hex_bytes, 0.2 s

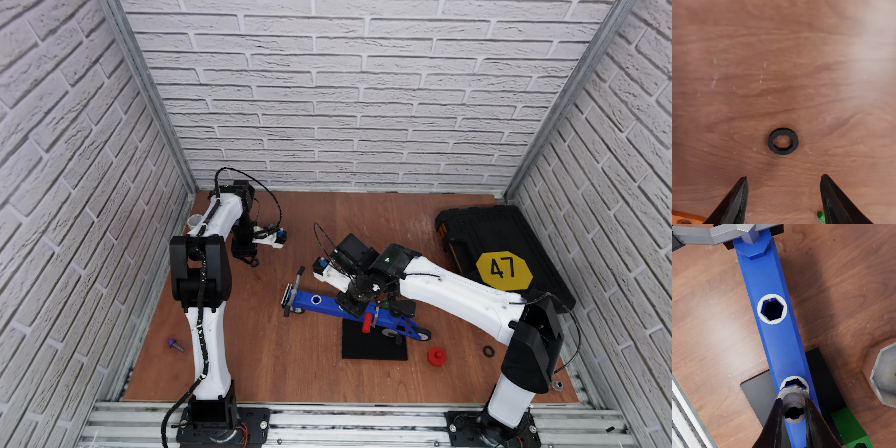R 37 743 360, -30 94 17, 49 0 87, 16. L -243 836 556, -1 100 -1, 8 -1 -100, 50. Camera 891, 1 78 63, 100 -2 0

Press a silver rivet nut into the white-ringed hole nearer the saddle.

7F17FA8288037F8801FFF800800800800800800781
